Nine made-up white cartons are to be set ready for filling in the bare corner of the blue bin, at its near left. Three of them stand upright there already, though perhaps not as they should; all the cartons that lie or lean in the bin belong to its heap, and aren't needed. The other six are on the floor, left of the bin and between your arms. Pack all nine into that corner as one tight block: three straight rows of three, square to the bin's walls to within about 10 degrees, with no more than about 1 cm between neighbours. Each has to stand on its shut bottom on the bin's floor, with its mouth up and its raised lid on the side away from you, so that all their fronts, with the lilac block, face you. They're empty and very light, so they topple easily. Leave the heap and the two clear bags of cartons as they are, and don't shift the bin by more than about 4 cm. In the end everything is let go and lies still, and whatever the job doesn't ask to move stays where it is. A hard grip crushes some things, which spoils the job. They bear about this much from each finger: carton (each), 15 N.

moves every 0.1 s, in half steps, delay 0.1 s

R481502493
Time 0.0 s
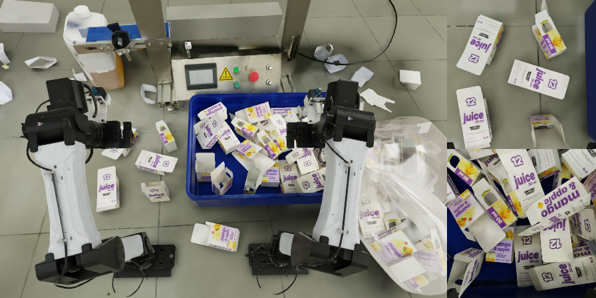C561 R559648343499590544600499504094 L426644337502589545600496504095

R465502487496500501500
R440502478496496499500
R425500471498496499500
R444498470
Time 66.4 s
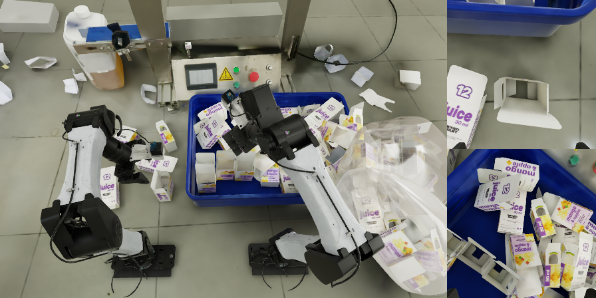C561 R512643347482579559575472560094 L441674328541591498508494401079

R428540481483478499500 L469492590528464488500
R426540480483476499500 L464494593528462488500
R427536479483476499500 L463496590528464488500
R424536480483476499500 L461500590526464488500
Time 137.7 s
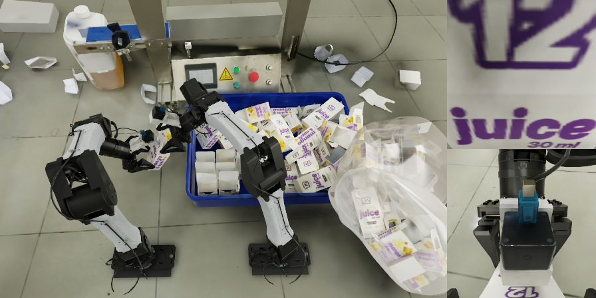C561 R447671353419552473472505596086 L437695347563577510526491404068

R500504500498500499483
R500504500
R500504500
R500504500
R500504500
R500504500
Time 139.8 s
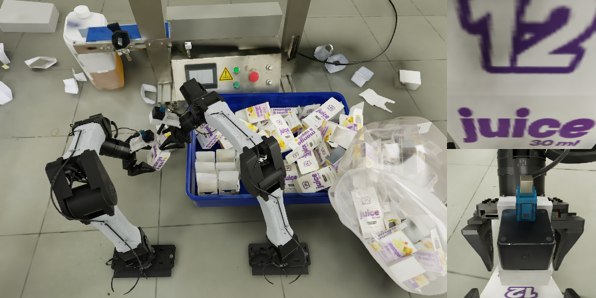C561 R447672353419552473472507596063 L437695348562578510526491404094

R502496499
R500496500
R500496500 L495490489498502499500
R502496499 L490480480493504498500
R502496499 L477462479493502498500
L462450477493500498500
R513484501499508496500 L456452485491490498500
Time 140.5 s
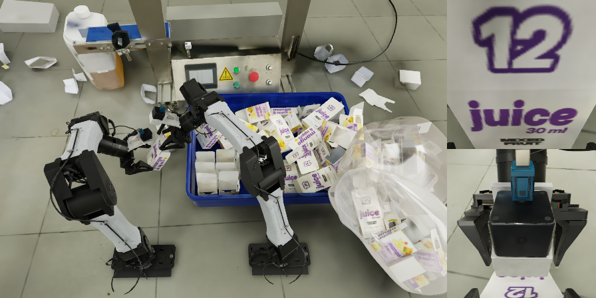C561 R447672353419552473472507596063 L435691347562578510525492403094

R525474501495516489500 L462460490489484499500
R541452499494526485500 L472470498485476500500
R553428495495532483500 L476476505484470501500
R563408495497538482500 L479480512484464502500
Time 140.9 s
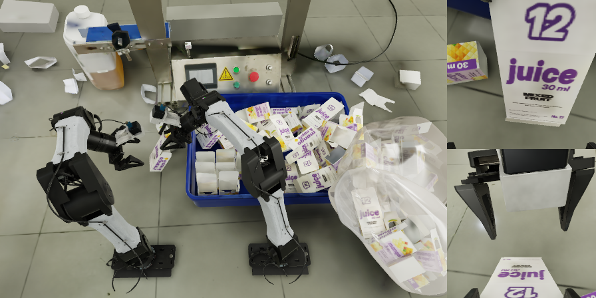C561 R449670352420555475478512597063 L429685348561578514532492406094

R565404496497542482500 L480480516487460504500
R553430495498536484500 L483484513491466505500
R552436493498536484500 L485480521496464507500
R554434493498540484500 L488480524496460507500
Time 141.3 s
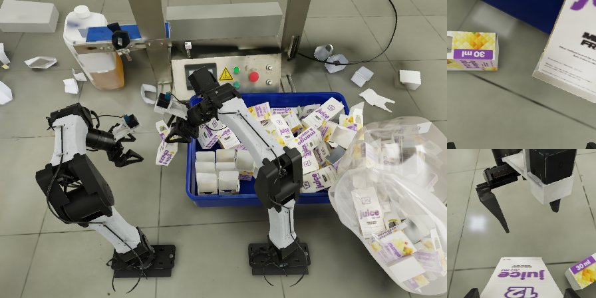C561 R457657352421560488495514599063 L427683350557580518547486413094

R552438493498536486500 L492484523496464507500
R562428491501538487500 L495488526496462507500
R570426488502542487500 L499496527493460506500
R565436488502538487500 L500498523495462505500
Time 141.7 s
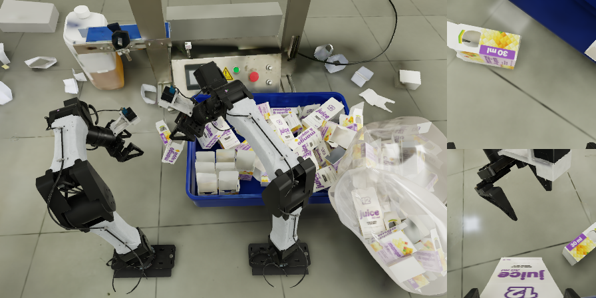C561 R463650350424565499512516598063 L426680354551582526562486423094

R573440485504540486500 L501498525495460505500
R579444486504542486500 L500498529496456507500
R575456487502538487500 L499498527498460507500
R581462485502540485500 L500500529498458507500
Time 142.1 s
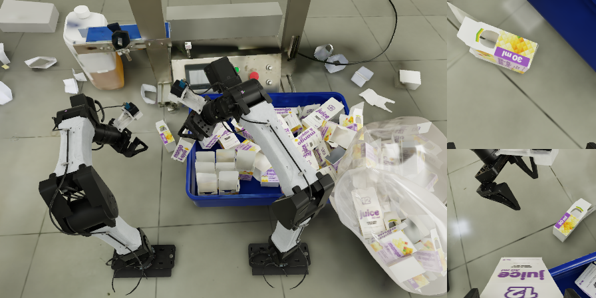C561 R473642347430570511530515594063 L428680357544584531574485435094

R587466484501540483500 L499500532498454507500
R579472486502536485500 L498500530500458506500
R587472484504540484500 L503500532500456508500
R592472480506542484500 L501502533500452508500
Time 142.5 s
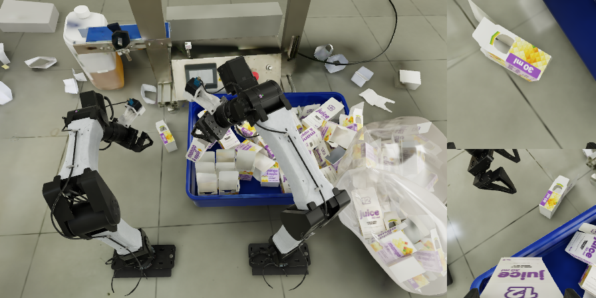C561 R484638345438575521546514588063 L430680360537586535585484450094

R582478483504536486500 L501500531502456508500
R586488482502538485500 L501502531504454507500
R591500482499542484500 L499502534505450509500
R580506488499536484500 L496500530507456509500
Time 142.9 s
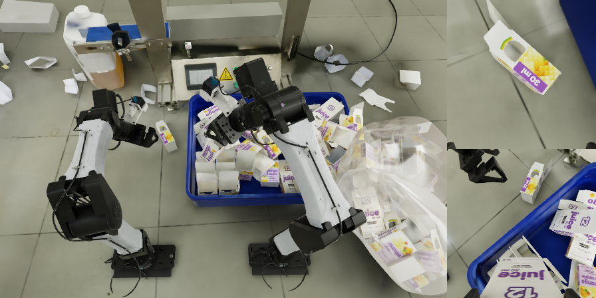C561 R495634342446578531561510579063 L433682363527588538593485467094

R585508486499540484500 L501500533507454509500
R589510485499544484500 L501500533507450509500
R576512489500538485500 L498498528507456509500
R580516488500540485500 L500502529509454508500
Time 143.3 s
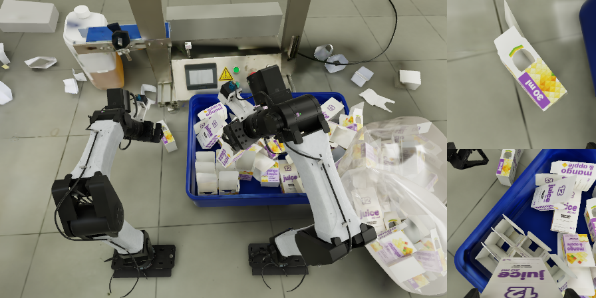C561 R507636339458583538574507566063 L437683366517590541598488485094

R585522490500544485500 L501508531507448509500
R569520495501536489500 L497508526507458509500
R569526495501540489500 L499512527507456509500
R570534497502544491500 L500520529507452509500
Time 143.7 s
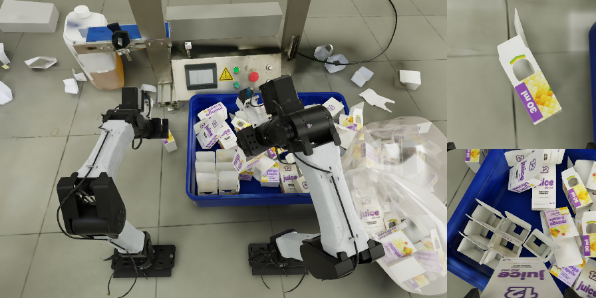C561 R517639336470586541585505552063 L441684369508590543600491502094

R568552499500550494500 L503528532505448509500
R562556505503552495500 L509528533505446509500
R543564513504546499500 L507524531507448509500
R531568520504542501500 L501514533511452509500
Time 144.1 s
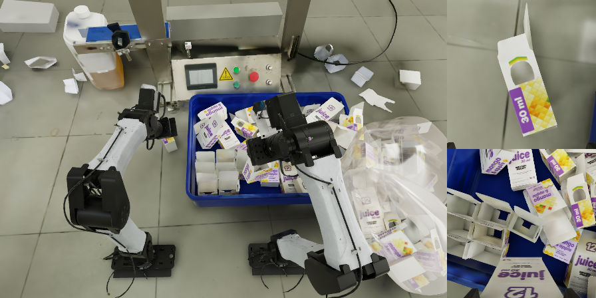C561 R526650333481589540594505533063 L445689370497591541598494521094

R522546525509532502500 L494500531513462509500
R512538528511528501500 L492496531513468509500
R508530529513524502500 L492496529512472507500
R507534523511522501500 L493500527510474507500
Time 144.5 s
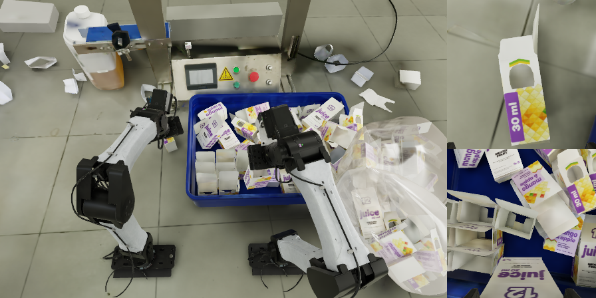C561 R528661333486591539598507519063 L447691372488591541593496536094

R506530521508518500500 L493502521509478508500
R504520522510514499500 L493502521508482506500
R504516520510512499500 L492500517508486506500
R505512517510510499500 L492498517506490507500
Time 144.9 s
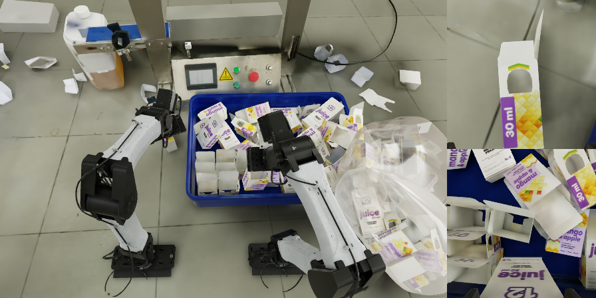C561 R528667334488592538599508512063 L448692374485590540590496543094

R504510515510508497500 L494498516506492507500
R504510515510508497500 L497500518506492507500
R504510515510508497500 L496500514506492507500
R506512513508508498500 L494500514506492507500
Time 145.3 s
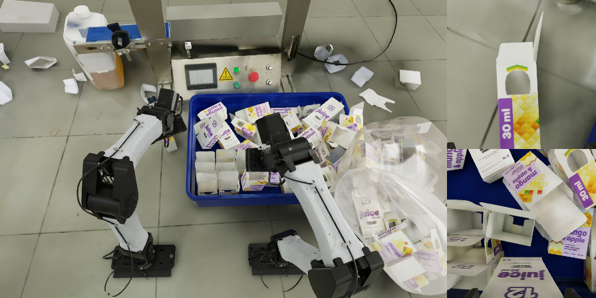C561 R528670335488592538599509510063 L449692374484590541590496544094

R506504513510506497500 L492498515506494507500
R508500512509504495500 L492498515504494507500
R508496512509504495500 L492498515504494507500
R507496510509504495500 L491498513504494507500
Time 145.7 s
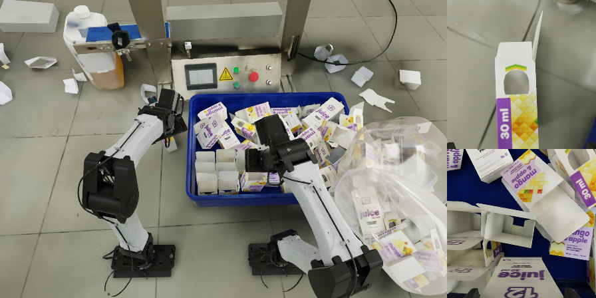C561 R528672335488592538599510508063 L449692375484590541589496545094

R507496510509504495500 L492500509504496507500
R507496510509502495500 L493500506504498505500
R507496509507502496500 L497498505
R506496507506502498500 L499500504
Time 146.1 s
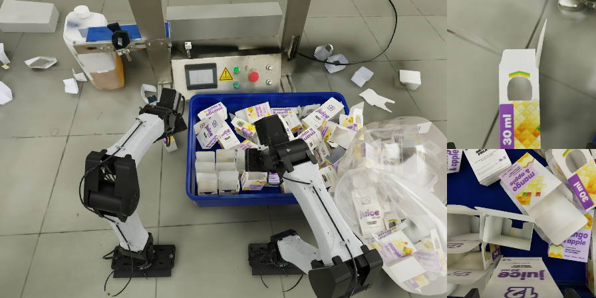C561 R528672336489591540599509508063 L448692376480589541588498547094

R503496503
hold
hold
hold
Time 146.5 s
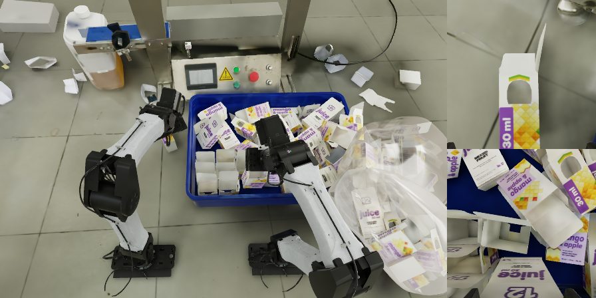C561 R529671337490590542599508507063 L448692376480588542588498547094

hold
L501504498
L499504498
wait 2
R495510505502500499500 L497518511501500498478
R489516512504500501500 L493532525505502496478
R484526517 L486556531503500495488
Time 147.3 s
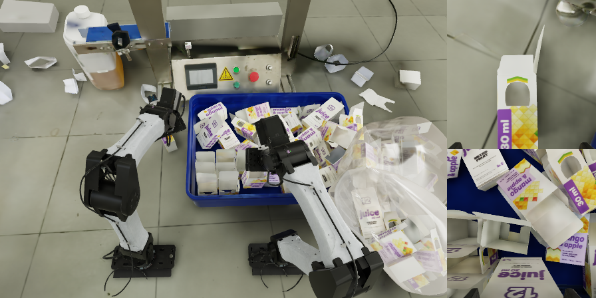C561 R529672337490590542599508507063 L448692377480588543588497547078

R483524521 L480566531
R488520522 L477556529
R488522522 L480544524
R489526520 L488534522
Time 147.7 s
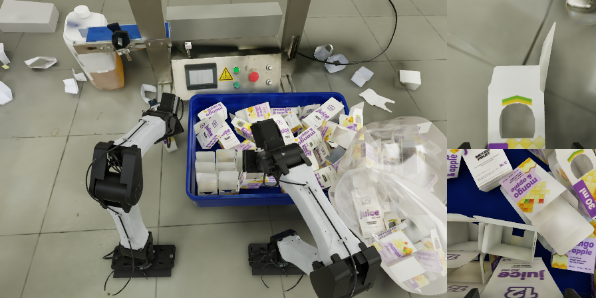C561 R527676338489590543599508508063 L446703381480588542588497547073

R488526518 L489530520501502498500
R492518515 L491522513
R492516515500500500500 L492514509
R493516512 L493502506
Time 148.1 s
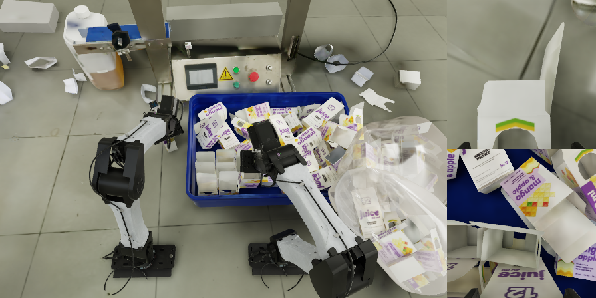C561 R525679340489590543599508507063 L445708383480588542588497547073

R493520510 L495496505
R493522510 L495498504
R492520509498500499500 L494498502
R494518508 L494498502
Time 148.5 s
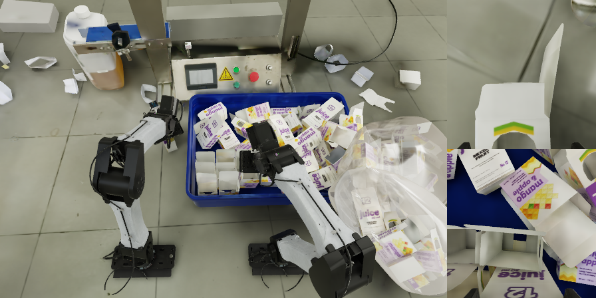C561 R525682341489590543599508507063 L445708383481588543588497547073

R497518505 L496498501
R499514502
R499510502
R497504505
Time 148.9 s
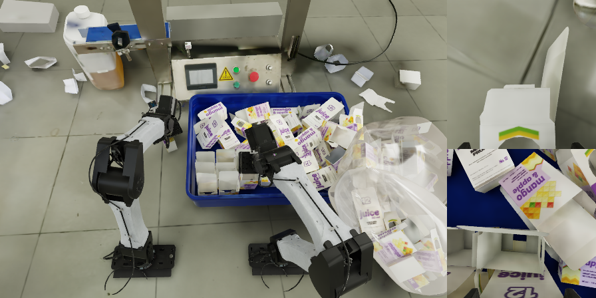C561 R525684341490590542599508507063 L444708384481589543588496547073

R497502505
R499502504
R499502502
hold
